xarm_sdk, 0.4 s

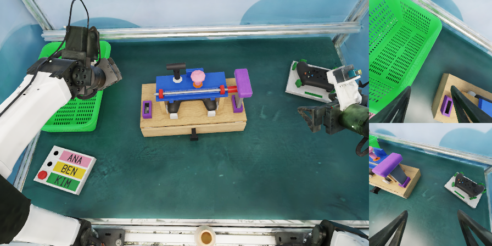R 328 -309 192, 73 32 -60, 40 -92 0, 91. L 427 279 184, 60 15 -79, 46 -87 18, 73. Camera 2 6 708, 47 5 -88, 2 -100 -5
right.set_servo_cartesian([327.8, -309.1, 191.9, 179.7, -53.3, 24.0])
right.set_gripper_position(850)
left.set_servo_cartesian([426.6, 278.8, 184.4, 167.0, -36.3, 35.4])
left.set_gripper_position(682)

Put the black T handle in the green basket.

right.set_servo_cartesian([307.6, -292.7, 236.1, 180.2, -54.9, 37.3])
left.set_servo_cartesian([414.4, 216.6, 226.4, 171.4, -39.6, 24.6])
left.set_gripper_position(678)
